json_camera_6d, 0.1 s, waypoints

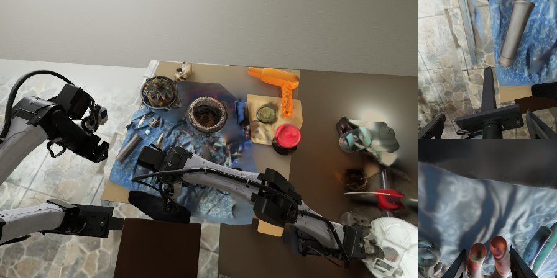R -112 128 848, -13 27 95, -98 -17 -8, 46. L -353 33 757, -1 36 93, 91 38 -14, 91. Camera 858, 0 -35 -94
{"right": {"position": [-0.112, 0.128, 0.848], "rotation": [-0.142, 0.947, -0.288, -0.982, -0.172, -0.083], "gripper": 0.046}, "left": {"position": [-0.353, 0.033, 0.757], "rotation": [0.407, -0.852, 0.328, 0.913, 0.383, -0.138], "gripper": 0.091}}

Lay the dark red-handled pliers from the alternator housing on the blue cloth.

{"right": {"position": [-0.106, 0.123, 0.854], "rotation": [-0.128, 0.958, -0.255, -0.986, -0.150, -0.068], "gripper": 0.001}, "left": {"position": [-0.352, 0.033, 0.757], "rotation": [0.401, -0.857, 0.323, 0.916, 0.378, -0.136], "gripper": 0.092}}
